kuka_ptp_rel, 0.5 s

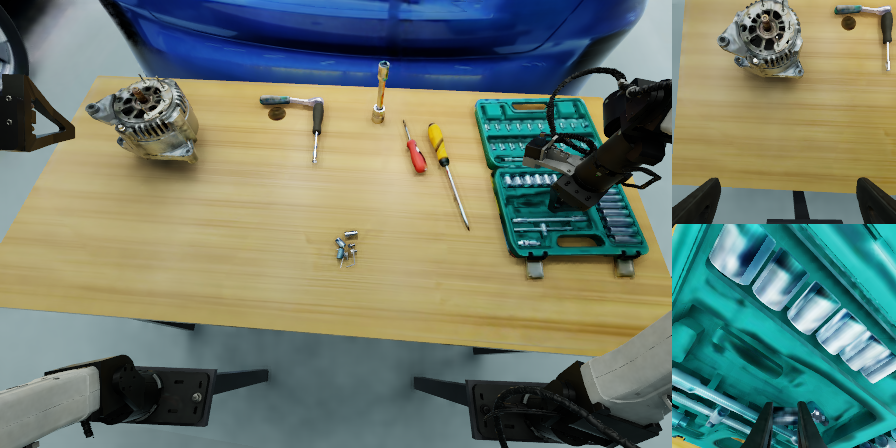R joints -16 117 82 -57 0 -58, 355 -416 34, -2 0 -100, 66 -75 -1, 18. L joints 13 78 98 -83 6 12, 279 357 316, 46 0 -89, -1 -100 -1, 94. Camera 57 -3 575, 41 3 -91, 4 -100 -2

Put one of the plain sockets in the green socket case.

R: PTP_REL {A1 0.44, A2 0.40, A3 -0.59, A4 0.97, A5 0.01, A6 1.18}
R: GRIP(14.2)
